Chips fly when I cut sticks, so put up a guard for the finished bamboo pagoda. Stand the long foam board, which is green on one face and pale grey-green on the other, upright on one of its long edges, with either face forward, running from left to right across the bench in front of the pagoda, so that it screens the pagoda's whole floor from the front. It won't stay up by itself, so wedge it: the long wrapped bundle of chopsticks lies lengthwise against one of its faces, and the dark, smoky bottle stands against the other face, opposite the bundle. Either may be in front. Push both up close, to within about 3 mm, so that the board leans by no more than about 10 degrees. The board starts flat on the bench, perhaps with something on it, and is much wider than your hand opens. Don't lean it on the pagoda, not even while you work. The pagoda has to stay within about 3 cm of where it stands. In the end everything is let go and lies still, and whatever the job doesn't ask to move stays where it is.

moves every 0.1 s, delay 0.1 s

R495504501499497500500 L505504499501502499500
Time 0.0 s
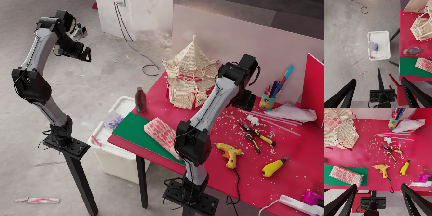C546 R568689440520589541590500457095 L407688513521588542591498459094

R490509502499495499500 L509508498502505498500
R480518503498489498500 L519516495504509496500
R471522505498484496500 L528518492507513494500
R474515504500485495500 L528512493508513493500
R475514505501484495500 L530510496509515492500
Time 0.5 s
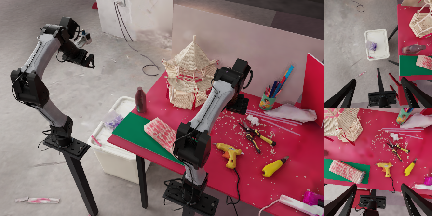C546 R560698441513591539595499470095 L413698510526588540587496451094

R475517507501484494500 L533511498510516491500
R476518506500484495500 L532513497509516491500
R474520507500483495500 L535514496509517491500
R474520508500483495500 L536512497511517490500
R475518507500484495500 L534511497510516490500
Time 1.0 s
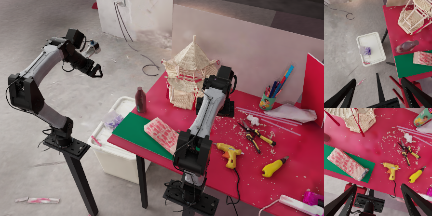C546 R549707442507592538599496491095 L423707508539583539577494436094

R474519507500484495500 L535511496510517490500
R474520508501483495500 L537511497511517489500
R475518507501484495500 L535510496510516490500
R475519507501484495500 L535510496511517489500
R473519508501483495500 L537509497511517488500
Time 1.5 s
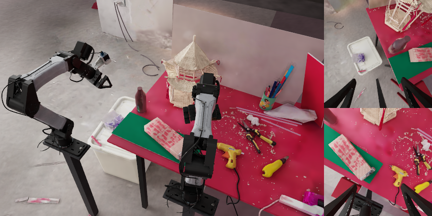C546 R537717444502593536599493513095 L434718505552578535563492423094

R475519507501484496500 L535508497511517489500
R474520507500484496500 L536508496511517489500
R473522509500483496500 L538510497511518488500
R474521508499484496500 L535511496510517489500
R474524508499484496500 L535512496509517490500
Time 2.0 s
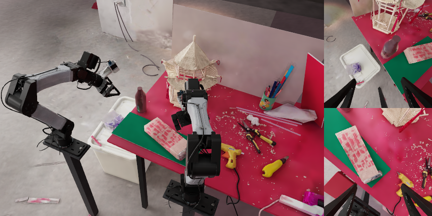C546 R525727446497594533593490536095 L445728502565570529547494412094

R472525509499483496500 L536509496510517489500
R474523508499484496500 L534506497510516489500
R474525509499484497500 L528504497508514490500
R476525510500485497500 L523498498508511491500
R478524509500486497500 L519495498507509492500
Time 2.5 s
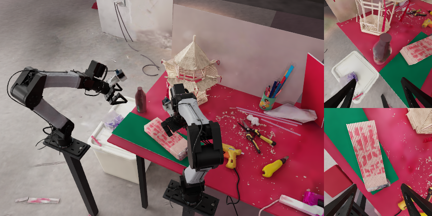C546 R515737448494596529583489555095 L454735501574564523533497406094

R482523509500489497500 L514494497505507494500
R486520510501491498500 L509494498503506496500
R490517509501493498500 L506495498502504497500
R491515507501494499500 L505496497501504497500
R493512506501495499500 L505495498501504497500
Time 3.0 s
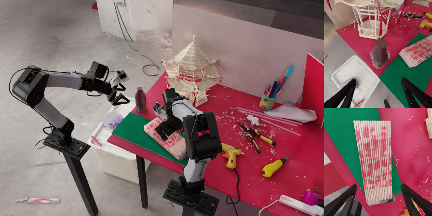C546 R509745451493596527576488563095 L457734501576561523530499405094

R494510504501495499500 L505496497501504497500
R495509503500496499500 L504497497501503498500
R495509502499496499500 L503497498
R495510501499496499500 L501499499
R495511501499496499500
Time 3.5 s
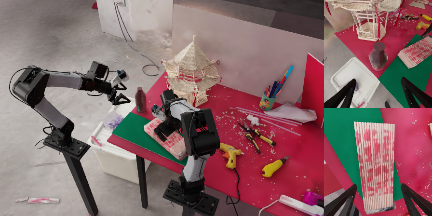C546 R507748453492596527574487566095 L458733501578559521527499404094

R496508500499497499500
R497506499499497499500
R498503498
R498502498
R498503497
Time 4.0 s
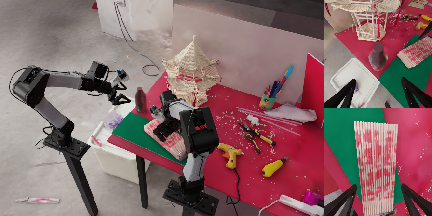C546 R507749453492596527573487567095 L458733501578558521527499404094

R498503497
R499503498
R500502498
R500501499
R500501499
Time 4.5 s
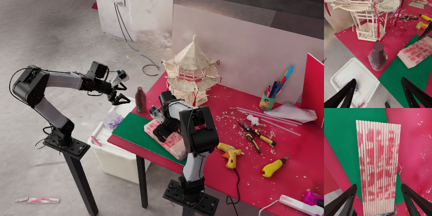C546 R506750453492596526572487568095 L458733501578558521527499404094

hold
R500502500 L504502502
R500502501 L509505503
R500506503 L520512507
R501510504 L528517511
R501515504 L533517515500497500500
R501517504 L535511520502496498500
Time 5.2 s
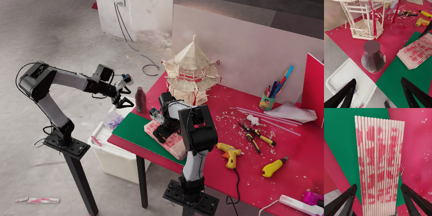C546 R506754453493597525571488569095 L464742499577562516523497403094

R501516506 L533502523504495496500
R501514507 L529497523505495495500
R501509507503500501500 L520494519504495496493
R501505506 L514492516503496496493
R500501505502500501485 L509490513503496497486
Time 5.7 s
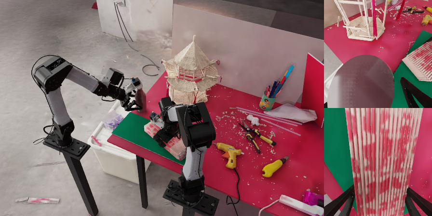C546 R507759453493597525571487570095 L472746502577561518524498403088

R500500505502500501485 L507491511502496497490
R499500503501500501491 L506493510501497498494
R500500503501500501492 L505493509501497498500
R500499503501500501492 L505494509501497499500
R500499503 L504495508
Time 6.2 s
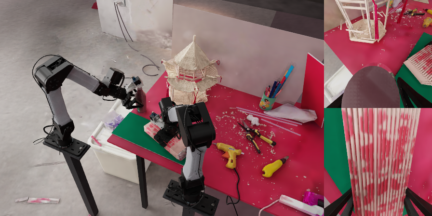C546 R507759453494596526571486569089 L474745504578559520525499403078

R499499502 L503497506500498499482
R499499502 L501500502500499500482
R499492502 L500501500500500500476
R499486502 L499500500500500500485
R500477506 L500499500500500500487
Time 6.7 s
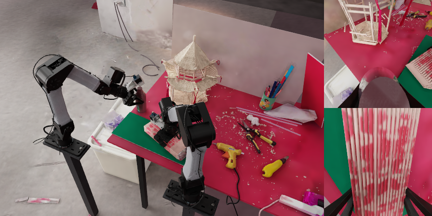C546 R507759453494596526571486569089 L474744505578559521527500404055

R500468510500498501490 L500499500500500500488
R503469525501494502490 L499494500500500500488
R504473541503491502490 L498489500
R503482535503492502490 L498489500
R502489535502490501490 L494487501
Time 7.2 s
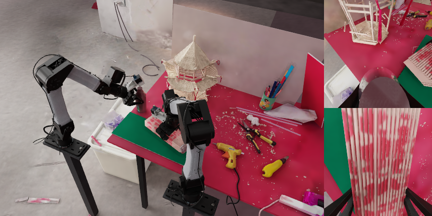C546 R509754462492597524567487573089 L474744505577560521527499404055

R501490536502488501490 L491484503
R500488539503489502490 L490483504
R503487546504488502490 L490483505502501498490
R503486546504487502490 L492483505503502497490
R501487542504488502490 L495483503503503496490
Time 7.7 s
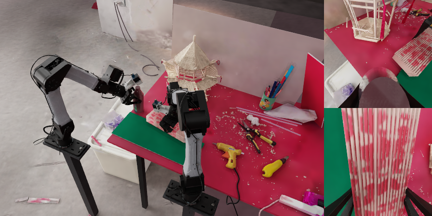C546 R510755475487597521557490582085 L470744506575562521529497404055

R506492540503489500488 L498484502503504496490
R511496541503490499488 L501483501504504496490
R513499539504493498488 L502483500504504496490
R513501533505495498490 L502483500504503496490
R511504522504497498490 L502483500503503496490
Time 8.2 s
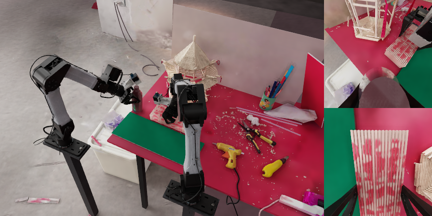C546 R512757486481596519547492588085 L469744507575562521529497404055

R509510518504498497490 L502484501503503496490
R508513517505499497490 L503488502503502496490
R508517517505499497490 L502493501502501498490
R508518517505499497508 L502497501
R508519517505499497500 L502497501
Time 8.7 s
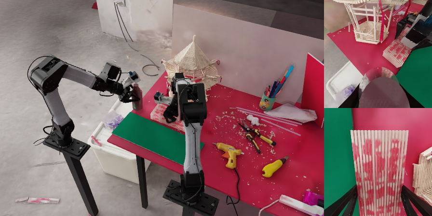C546 R512757487480596517547494588085 L470740507578560520526498404055

R508518517505499496514 L501498501
R508518516505499495509 L501498501
R508514513504500495506 L501498501
R506503508504501496500 L501498501
R506499507503501497500 L501498501
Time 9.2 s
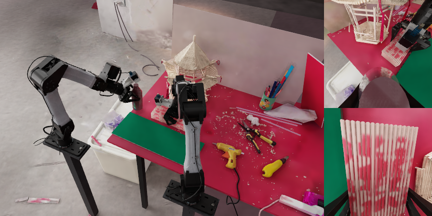C546 R513762490481596520545491589094 L470740507578560520526499404055

R505499505502501498500
R504499502
R503499501
R502499500
R502500500
R502499500
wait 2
R501496500
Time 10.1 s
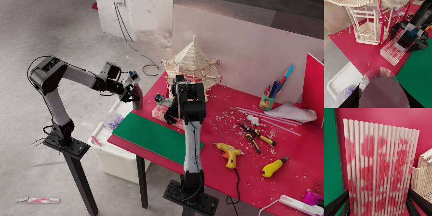C546 R513762491483596522545488589094 L470740507578559521526499404055

R501493499
R499483498
R498473496
R495467492
R491462488
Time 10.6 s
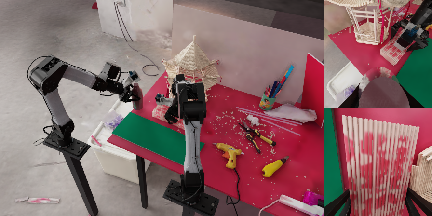C546 R515760491486597521545488588094 L470740507578559521526499404055

R485465484503500505484
R479471480504499507484
R476481476504499510467
R470487477505498513476
R467490478506497516464
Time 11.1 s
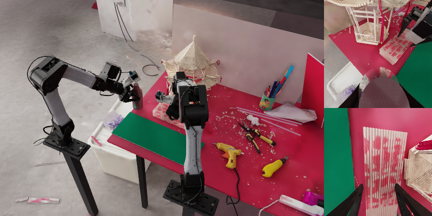C546 R514753485484595526547484587056 L470740507578559521526499404055

R465489480507497517476
R465489483508496517466
R465489486509496517478
R469499491507496515484
R474508495506497513495
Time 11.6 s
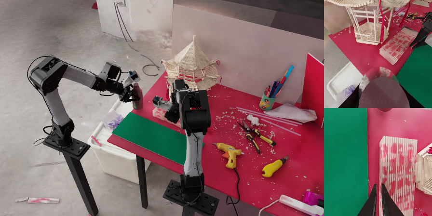C546 R508754479473590534548482586008 L470740507578559521526499404055

R478506499504497510500
R481509499502497509496
R483511500501496508500
R484517496498496507500
R485518493497497506500
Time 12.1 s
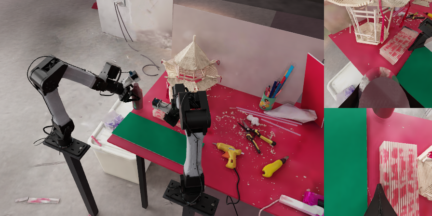C546 R506758481470587539549479585000 L470740507578559521526499404055

R486514492497497506500
R486511492498497506500
R486511492497497506500
R486511492497497506500
R487511493497497505500
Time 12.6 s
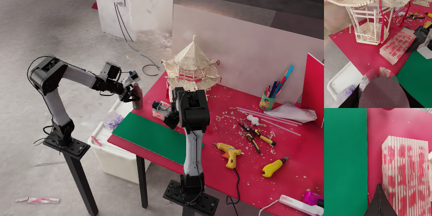C546 R506762481469587539549480585000 L470740507578559521526499404055

R487510493498497505500
R488508493498497505500
R488506493498497505500
R488504492497497505500
R488505492497497505500
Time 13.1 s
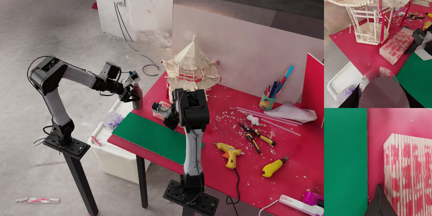C546 R506764481469587539549480585000 L470740507578559521526499404055

R488504492497497505500
R488505492497497505500
R489505492497497504500
R491504492497498503500
R493504492497498502500
R496505492497499501500
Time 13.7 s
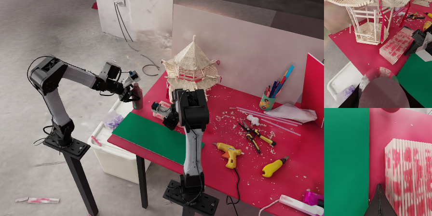C546 R503764481465585539548481586000 L470740507578559521526499404055

R498504493497499500500
R499504493497500500500
R500504493497500499500
R500504493497500499500
R500504493497500499500
R500504494
R501503495
R501503495
R501503495
R501503495
R501503496
R501503496
R501503496
R501503496
R501503496
R501503496
R499503494
R498503492
R494503486
R492503480
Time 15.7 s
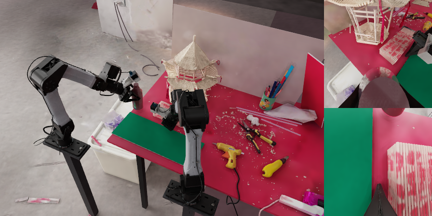C546 R502763480463585539547481586000 L470740507578559521526499404055

R490503475
R490504473
R490503473497501499500
R491504473497502499500
R493503476497502499500
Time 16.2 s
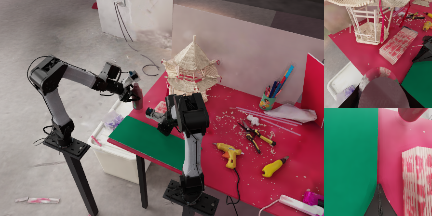C546 R496763471463585538546481587000 L470740507578559521526499404055

R494503479497502500500
R498498487497502500500
R502494493497502499500
R504483493499502498514
R504472491502502496506
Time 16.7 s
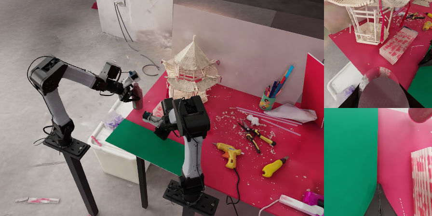C546 R494763465464586537547483587003 L470740507578559521526499404055

R504470482509503492506
R503469480517505489500
R503472479524507486508
R504473484529509485506
R505472505526510491500
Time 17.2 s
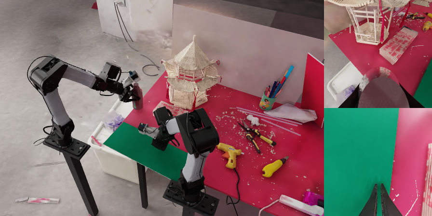C546 R494762444478590539539471587012 L470740507578559521526499404055

R505470508528511492507
R503469504530512491507
R499470505527510494500
R500470500527511495507
R502469499529514494506
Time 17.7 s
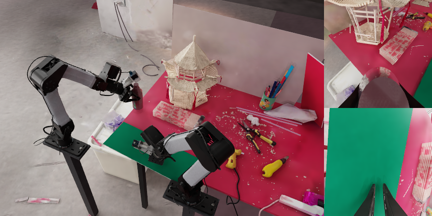C546 R495761435494583556533449579021 L470740507578559521526499404055

R499470500526512496500
R501469497527513496507
R502469493529515496507
R498472495525512498500
R498471493526513499506
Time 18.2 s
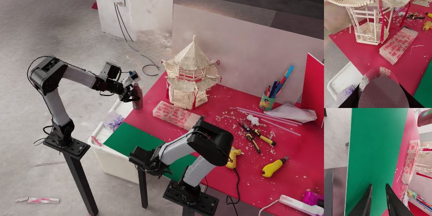C546 R496760424508569572518428567030 L470740507578559521526499404055

R495469492527514502506
R489471490525510503500
R492474491523510504506
R494475493520510506506
R492478492518508506500
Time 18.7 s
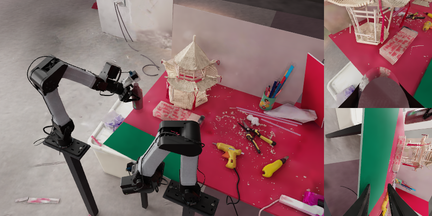C546 R497756417522550584514414548041 L470740507578559521526499404055

R490481493516505507500
R491483495513504507500
R490485497510503507500
R488487497509502506500
R488490495507502505500
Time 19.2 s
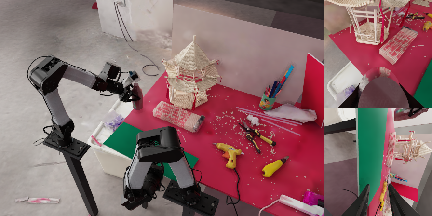C546 R498753414526539588514408536041 L470740507578559521526499404055

R488492494507501504500
R489493494506502504500
R490494496504502505500
R491495499502502505500
R491495500501501505500
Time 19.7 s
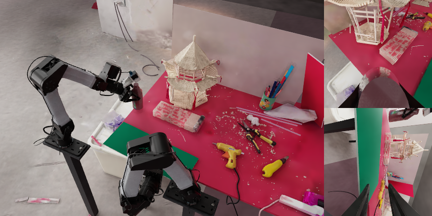C546 R497751411528532590512405530041 L470740507578559521526499404055

R490496500501501505500
R489497500500500505500
R489497500500500505500
R490498501500500504500
R494498501500500503500
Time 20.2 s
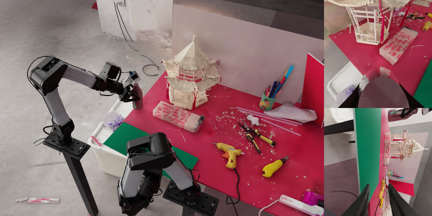C546 R495751411528533590515406530041 L470740507578559521526499404055

R496498501
R498498502
R498498502
R498498502
R498499501
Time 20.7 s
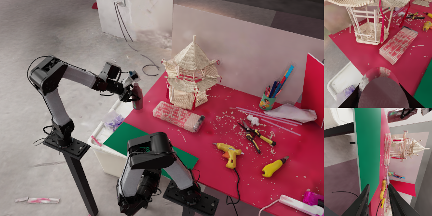C546 R495751411527534590517406530041 L470740507578559521526499404055

hold
hold
hold
hold
R499503497503500498500
R497505494505500497500
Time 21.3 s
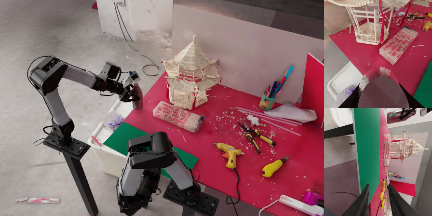C546 R494750411527533590517406530041 L470740507578559521526499404055

R496512490511500493500
R496519486516500490500
R499525488519501489500
R503528492521502491500
R510521501517503494500
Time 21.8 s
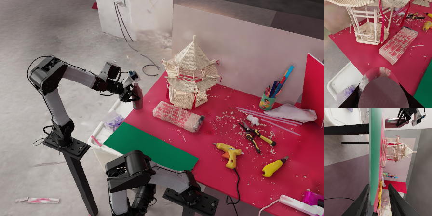C546 R490760408527513595503401513041 L470740507578559521526499404055

R514515507514503496500
R518505515509502498495
R520500522506502498495
R520498523504502499495
R518501520
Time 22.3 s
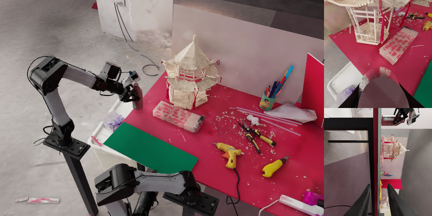C546 R495763413530501595499400502036 L470740507578559521526499404055

R511503511502499501490
R508504505501499501490
R507504502501499500478
R508503500501500499483
R509503500501501499492
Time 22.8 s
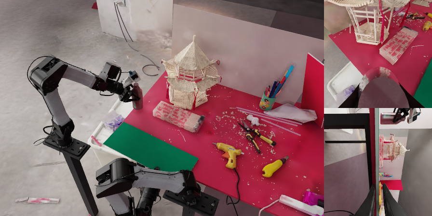C546 R495763416528501596501400501009 L470740507578559521526499404055

R509503500
R508502500
R506501499
R504501499500502500491
R503500500500501500491
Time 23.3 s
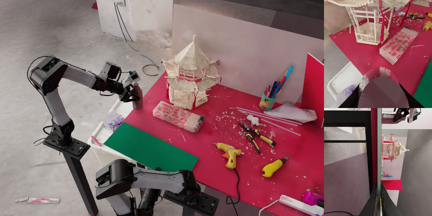C546 R497764416528500596500400500005 L470740507578559521526499404055

R504500503
R505500505
R506499508500499500500
R506499510499498500497
R503493510495497503497
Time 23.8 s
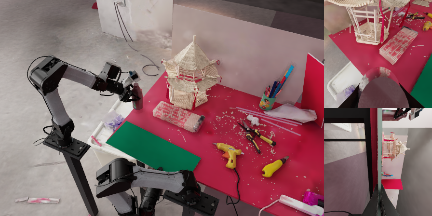C546 R500763418530500595499400500005 L470740507578559521526499404055

R499488509492496505496
R497479508486497509496
R494475509481497512497
R495473511478496512497
R495473513478495511497
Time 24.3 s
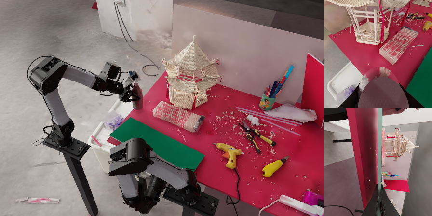C546 R504754421530521593515403517005 L470740507578559521526499404055

R495473515478494508496
R495473515478493505497
R495471516478492504497
R496470515477490504497
R498470516477490504497 L497500500
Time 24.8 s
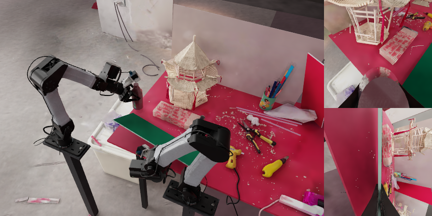C546 R508743427524552582534416543005 L470740507578559521526499404055

R495468518477489506497 L494500500
R495471523477488508497 L487500500
R497474527478487511497 L480500501
R497477530479487514497 L473502500
R497478532480485515496 L471506497
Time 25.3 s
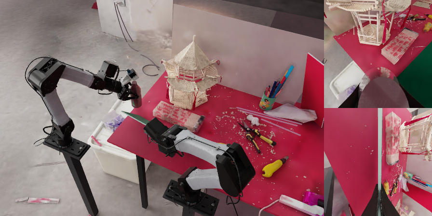C546 R515735435518578560546439565005 L466737509578557524529501404055

R496478534481485516497 L470508494497503501490
R496478535481485516497 L471509492497503501490
R497479533482485517496 L472509491497504501490
R499480531482485517496 L473508491497504501490
R502481531483486517496 L473508489497504501490
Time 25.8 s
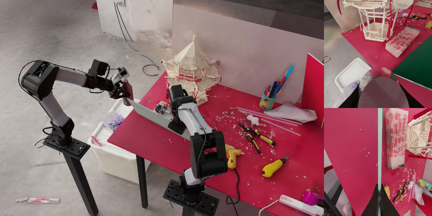C546 R521730449502594534554471579005 L456736511578557525530502405055

R504483533485488516496 L473508487496503501490
R499486523492489512496 L481509486496504501490
R501488524495491510497 L484510476495500501490
R505488528495492510497 L485511466495497501490
R505488530498493508496 L486511467495496501490
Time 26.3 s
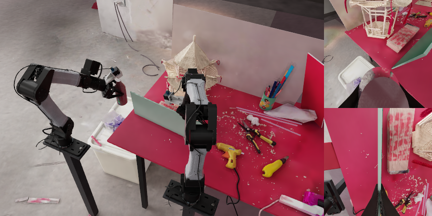C546 R524728459486598512552497585005 L448736508578557527531503405055

R506491527500495507497 L496510466495490501490
R502489518501495505497 L505512464494486501490
R501487515503495504497 L505514468494486501490
R499488513504496503497 L512511480495481501490
R498489509505496503497 L519510491496477501490
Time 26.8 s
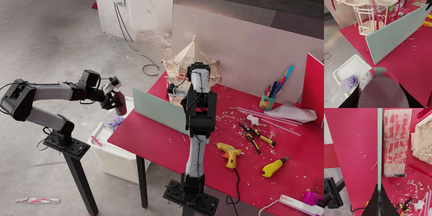C546 R528729466482598506552504586005 L450736492576557531537501407055

R498488509506497502497 L526511489497476501490
R498488510507497502497 L528511492498474501490
R498488511507497502497 L527509498499471500490
R498489510506497502497 L530503501501470499490
R499492508505498501497 L521492510503475495490
